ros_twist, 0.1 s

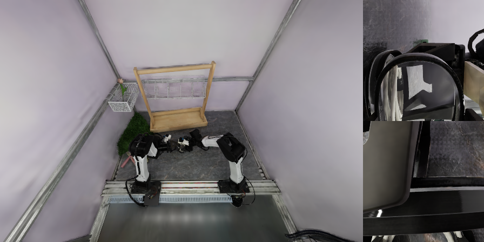R 306 51 23, 3 76 -65, 100 -4 0, 61. L 298 95 57, 21 -96 -17, -5 -19 98, 71. Camera -103 50 884, 63 1 -78, -1 -100 -1

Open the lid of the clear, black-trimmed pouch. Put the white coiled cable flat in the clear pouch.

right_twist: {linear: {x: 0.002, y: -0.001, z: 0.004}, angular: {x: 0.00, y: 0.00, z: 0.00}}
right_gripper: {position: 0.057}
left_twist: {linear: {x: 0.000, y: 0.000, z: 0.000}, angular: {x: 0.00, y: 0.00, z: 0.00}}
left_gripper: {position: 0.064}
